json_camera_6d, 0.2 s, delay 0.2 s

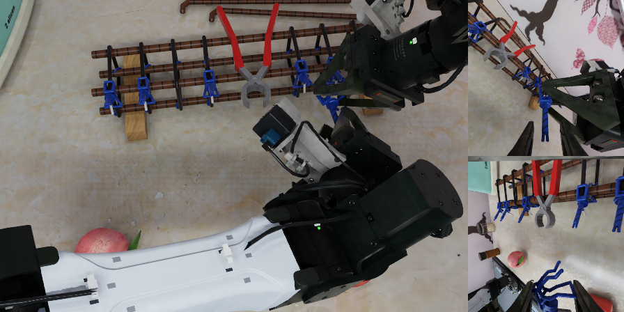R 124 -80 640, -64 24 73, 77 20 60, 44. L 121 -36 606, 5 -69 72, 59 -57 -58, 29. Camera 710, -1 -47 -88
{"right": {"position": [0.124, -0.080, 0.640], "rotation": [0.003, -0.948, 0.318, 0.772, 0.204, 0.602], "gripper": 0.044}, "left": {"position": [0.121, -0.036, 0.606], "rotation": [-0.809, -0.452, -0.376, 0.586, -0.566, -0.580], "gripper": 0.029}}

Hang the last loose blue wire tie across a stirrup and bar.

{"right": {"position": [0.124, -0.080, 0.640], "rotation": [0.003, -0.948, 0.318, 0.772, 0.204, 0.602], "gripper": 0.028}, "left": {"position": [0.123, -0.041, 0.614], "rotation": [-0.802, -0.468, -0.372, 0.595, -0.569, -0.568], "gripper": 0.024}}
